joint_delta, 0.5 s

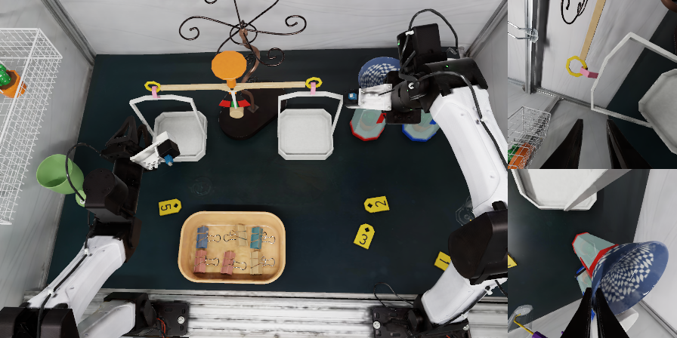R joints 9 107 105 -62 3 -81, 446 -246 202, 43 1 -90, 90 -2 43, 4. L joints 0 69 23 46 0 69, 382 304 231, 100 -1 -1, -1 -37 -93, 29. Camera 9 0 876, 39 7 -92, 2 -100 -7

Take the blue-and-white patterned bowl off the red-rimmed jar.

R501504520484503498496 L473460495438463475507
